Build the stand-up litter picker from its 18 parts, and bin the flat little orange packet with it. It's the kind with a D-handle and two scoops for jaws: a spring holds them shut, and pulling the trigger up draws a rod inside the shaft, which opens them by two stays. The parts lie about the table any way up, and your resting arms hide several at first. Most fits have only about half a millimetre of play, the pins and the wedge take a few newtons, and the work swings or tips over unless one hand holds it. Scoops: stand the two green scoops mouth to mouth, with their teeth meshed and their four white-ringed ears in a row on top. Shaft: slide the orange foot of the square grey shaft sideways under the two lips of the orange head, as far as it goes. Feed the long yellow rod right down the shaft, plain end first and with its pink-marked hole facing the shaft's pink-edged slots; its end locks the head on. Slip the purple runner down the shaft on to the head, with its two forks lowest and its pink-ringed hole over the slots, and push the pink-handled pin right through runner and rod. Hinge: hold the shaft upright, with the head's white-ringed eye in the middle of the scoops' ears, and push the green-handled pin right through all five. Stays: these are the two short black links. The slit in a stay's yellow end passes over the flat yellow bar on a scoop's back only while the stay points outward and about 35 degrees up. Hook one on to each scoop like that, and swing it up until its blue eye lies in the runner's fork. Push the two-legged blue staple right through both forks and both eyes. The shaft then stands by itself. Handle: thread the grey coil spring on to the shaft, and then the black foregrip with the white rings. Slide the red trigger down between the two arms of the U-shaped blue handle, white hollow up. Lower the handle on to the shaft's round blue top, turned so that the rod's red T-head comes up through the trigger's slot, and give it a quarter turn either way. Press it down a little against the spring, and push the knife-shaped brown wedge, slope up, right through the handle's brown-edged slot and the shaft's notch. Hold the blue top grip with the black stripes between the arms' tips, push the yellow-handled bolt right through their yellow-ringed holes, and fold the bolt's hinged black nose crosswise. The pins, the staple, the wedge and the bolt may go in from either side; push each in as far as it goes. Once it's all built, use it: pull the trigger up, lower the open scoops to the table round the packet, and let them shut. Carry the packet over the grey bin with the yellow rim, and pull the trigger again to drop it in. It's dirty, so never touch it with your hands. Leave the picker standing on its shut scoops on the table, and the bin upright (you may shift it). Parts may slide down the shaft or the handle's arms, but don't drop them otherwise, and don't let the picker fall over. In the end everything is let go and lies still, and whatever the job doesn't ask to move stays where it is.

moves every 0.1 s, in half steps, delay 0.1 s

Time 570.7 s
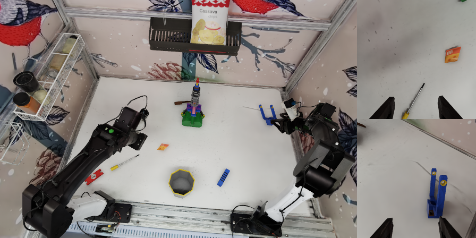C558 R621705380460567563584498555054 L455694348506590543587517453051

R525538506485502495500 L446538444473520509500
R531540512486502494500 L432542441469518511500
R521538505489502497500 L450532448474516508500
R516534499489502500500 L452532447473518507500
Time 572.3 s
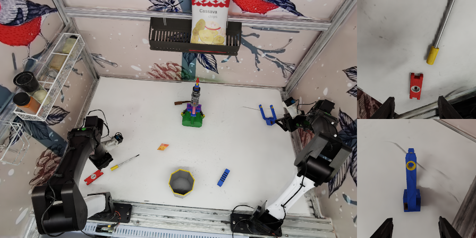C558 R631714385469575558586496551054 L417713326487599497571507430051

R494510494496498504500 L467522460479514504500
R496506496 L474520464480510502500
R497500497 L479520467483508502500
L485516470484508501500
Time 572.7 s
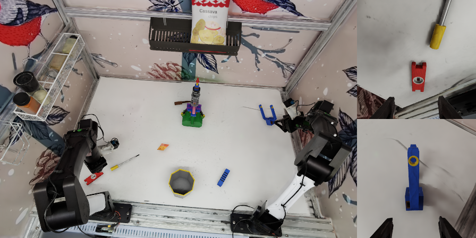C558 R630716384468576556586499552054 L412716323483598490567504426051

L488514470486506500500
L489514471486504500500
L489514471486504500500
L491514470487502498500
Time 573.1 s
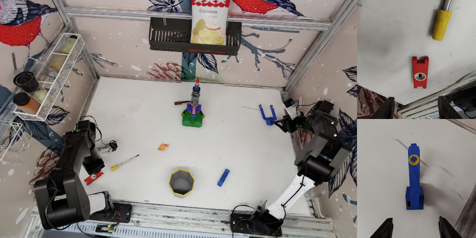C558 R630716384467576556586499552054 L409717322480597487565503424051

L493512473489502497500
L499510476492502497500
L505508479492500497500
L507508479493500496500
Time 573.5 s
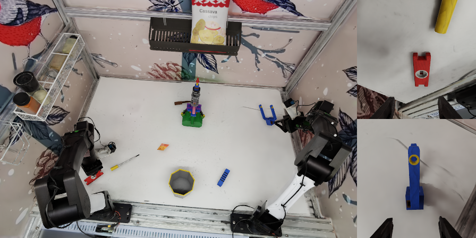C558 R630716384467576556586499552054 L407718321479597486564503423051

L507506479493498496500
L507506479493498496500
L507504482493498496500
L507502485494498497500
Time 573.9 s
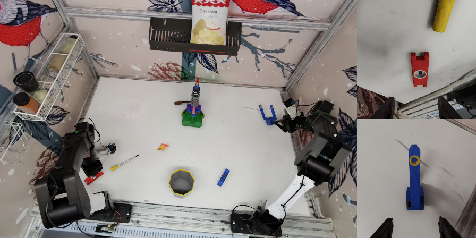C558 R630716384467576556585499552054 L408719320479597484564501423051

L506500489
L504500493
L503500497
hold
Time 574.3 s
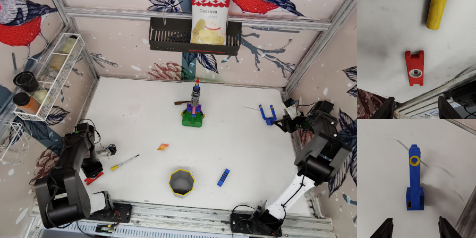C558 R630716384467576556585499552054 L408719318480596482564499423051

hold
hold
R494514508 L497516500
R488528517500498500500 L494530497501498499500
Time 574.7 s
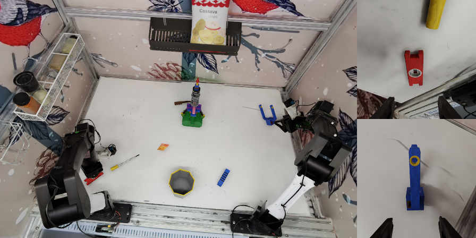C558 R630716384467576556585499552054 L408719318480596482565499424051

R483542522 L490544498
R481554524 L487548507503496500500
R481546518 L488536514
R483544514 L490532518507500502500
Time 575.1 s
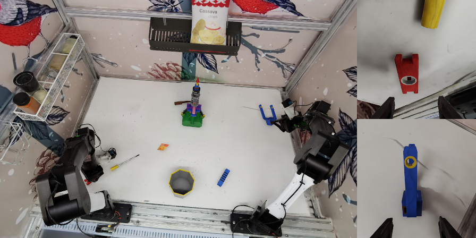C558 R629720387467575557585497553054 L407726315481596478567496426051

R484544510 L490528515508502503500
R484546507 L491530511507502502500
R483546505494500503500 L491524511
R483542502494500503500 L491520514
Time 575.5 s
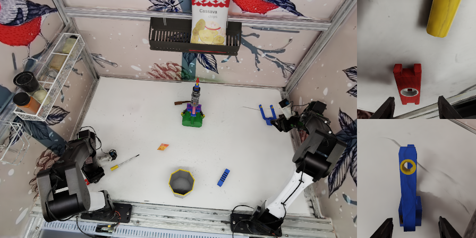C558 R629723389467575557585497553054 L407730315481596479567497426051

R486540503494502503500 L491518514
R486536503 L493520510
R484538504 L493520510
R484540501494502503500 L494518508
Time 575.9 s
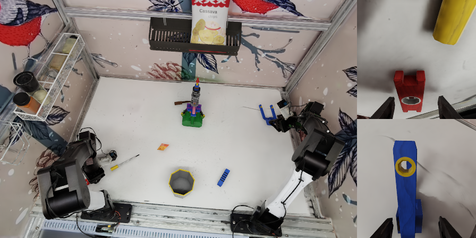C558 R628725390467575558585496553054 L407732316481596480567498426051

R484536498494502503500 L493514510
R486532494494502503500 L494508508
R487526493493502501500 L494504508
R487524496493502501500 L494504508
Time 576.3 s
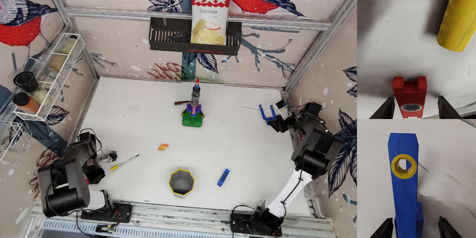C558 R628727391467575558585497553054 L406733316481596481567499426051

R489524494493502501500 L496504507
R487524493493502501500 L496504507
R490522493493502501500 L497502506
R494518494494502500500 L499502504
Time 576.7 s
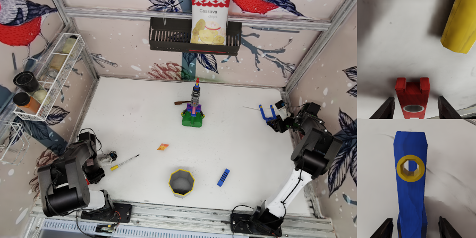C558 R626729390466575556585498553054 L406734316481596481567499426051

R501510499 L499502504
R504504499 L499502504
L499502504
L499502504
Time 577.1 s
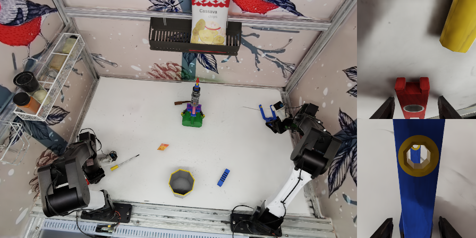C558 R626730390467576556585499553054 L406734316481596481566499425051

hold
hold
R500500500501500501460 L499502501500500500460
R500500500501500501460 L499502501500500500460
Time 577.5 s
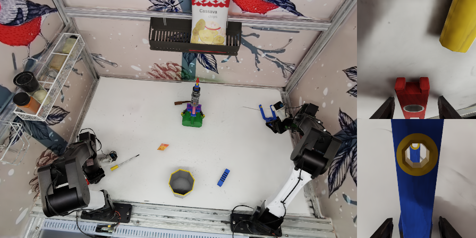C558 R626730390467576556585499553035 L406734317480596482566499425033

R500500500501500501465 L501502501500498500467
R500498500499500501469 L501502501500498500473
R500498500499500501469 L501502501500498500473
R500498500500500500469 L501502501500498500473
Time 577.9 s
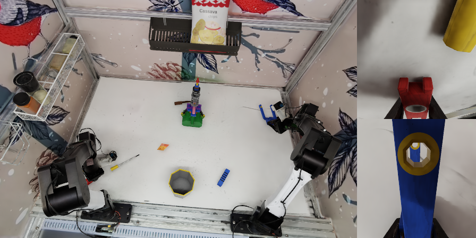C558 R626730390467576556585498553032 L406734317480596482566499425027

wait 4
R494476497 L501472501
R492452494 L503442500
R454430484506496503490 L525418509499488496490
R420406474513492504490 L548402515499476493490
R399408472520488503490 L565418510495466491490
R398414484527486502490 L575438497489462488490
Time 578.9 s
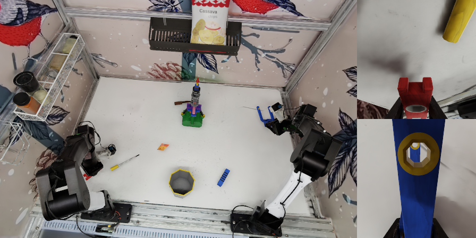C558 R617725384463576553584503554032 L409722322482597484570501429028

R410432493532486502490 L574454487486458488490
R435448499527490502490 L558466486487464490490
R436450500530490502490 L555466491490464493490
R432444501532490502490 L558462497490464493490
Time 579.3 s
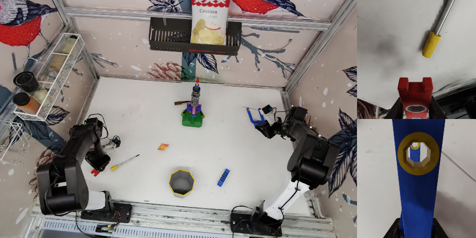C558 R604723380459572556581501559032 L418718323490597478580494440028

R417440494535488502490 L565458504492462491490
R432440501532488502490 L554462501493468493490
R433438506534488501490 L552462497492466494490
R432440504535490502490 L555462497490464493490
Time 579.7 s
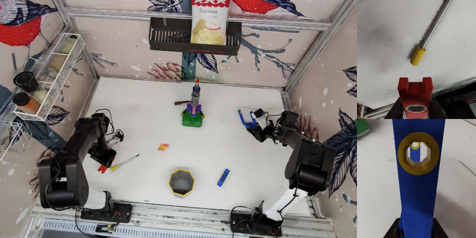C558 R593721377454567559578498563032 L425714325497597476587491452028

R418444493534488504490 L564458503489462491490
R431444497531490503490 L552462500490468493490
R435442502532490502490 L554462498490468493490
R432440501535490502490 L558460497489466494490
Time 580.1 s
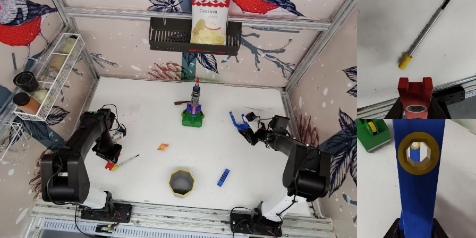C558 R581720373450562561574495567032 L432711328504596474593487465028

R418444493534488504490 L565456501490464493490
R434446497531490503490 L554462498492470494490
R436444500534492504490 L552462497490468493490
R434442500534492504490 L555460497487466493490
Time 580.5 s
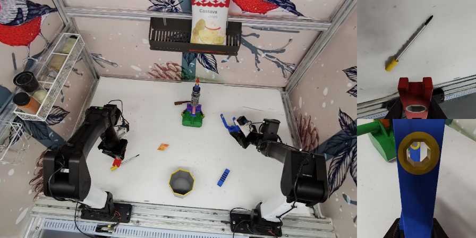C558 R569718370445556562570492571032 L440707330511596473596483478028

R418444493535490505490 L564456503487464493490
R436444500532494502490 L552460500489470494490
R442444503534496504490 L554460498489468494490
R441442502535498502490 L555460497489466494490
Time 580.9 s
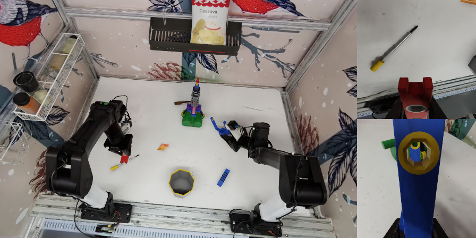C558 R557717366439550561565489575032 L448703333518595473597479491028

R427442496537496504490 L562456501489464494490
R441444499534498504490 L552462500489470494490
R443440502535500505490 L552462500489468494490
R442438503537500506490 L555460500489466494490
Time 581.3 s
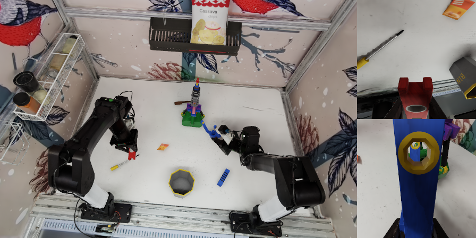C558 R545716362435545561562484577032 L455700335524593474597476505028

R427440496537498506490 L562456501489464491490
R442442500534500506490 L552460500490470493490
R443444502532500508490 L551462501490470493490
R441450499532500508490 L557462504489468494490
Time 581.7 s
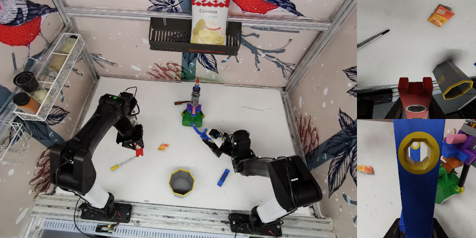C558 R533713359431538562558478579032 L463696337531592476594473519028

R425454491531498509490 L563458508490466493490
R442460495528500509490 L552462505492470494490
R449454499528502509490 L559458510492466491490
R450452500529504510490 L570454516490460490490
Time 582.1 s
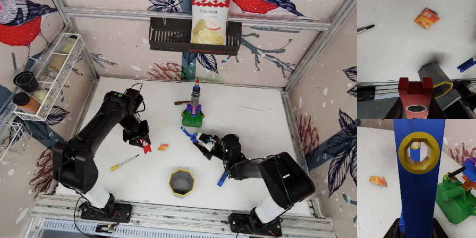C558 R522712355427533560553473580032 L470692339537590478590471533028

R455452499527502510490 L570456516493464490490
R462454501524502510490 L575452517492460489490
R473452507522504512490 L577450517492456489490
R479452509522506512490 L569454517493460490490
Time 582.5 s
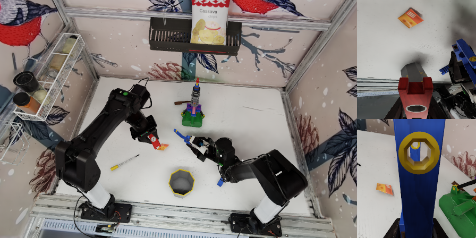C558 R515711353425529559551470580032 L481687342544588483582468548028

R486456511518506510490 L575452517492460489490
R494454514518506510490 L577450520490456487490
R498454516517506509490 L570454518492462489490
R500456514517506509490 L566454517492462489490
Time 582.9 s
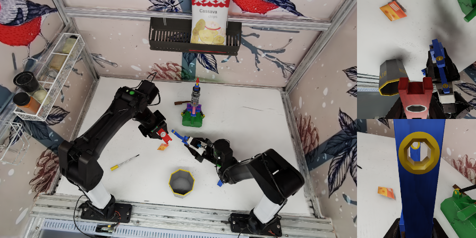C558 R513711352424527560552469580032 L491682345550586489571467563028

R498458513515506507490 L559458515493466490490
R498458513515506507490 L555460514493468490490
R497462511514504509490 L549464511495474491490
R497466508513502507490 L535480508497482494490
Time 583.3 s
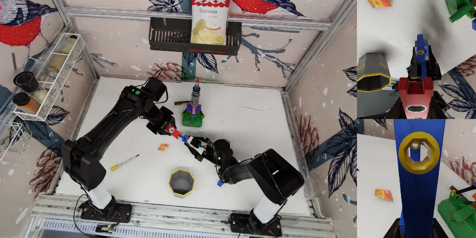C558 R513709353425524562553467578032 L498679347554584494560467573028

R497474506508502506490 L527492505499488496490
R499484504 L520500503500492497490
R499490501 L517506500
R499494501 L514512497
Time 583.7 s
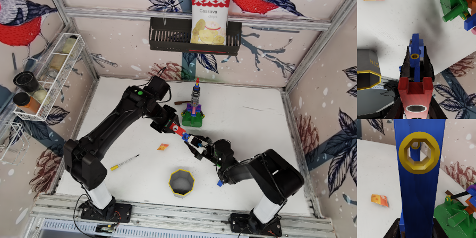C558 R513707354425521563555465576032 L501679349556583496556466576028

R500494500 L514514497
R500496500 L514512497
L511506497
L509502497
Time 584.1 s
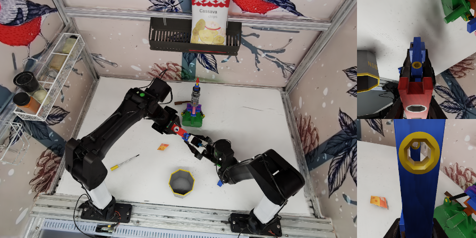C558 R513706354425520564555465576032 L502681349556583496555466576028

L507498496
L506498494
L506500494
L506500494
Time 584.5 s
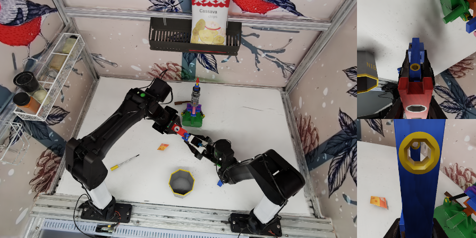C558 R513706354425520564555465576032 L502681349556583497555466576028

L506498494
L501498496
hold
hold
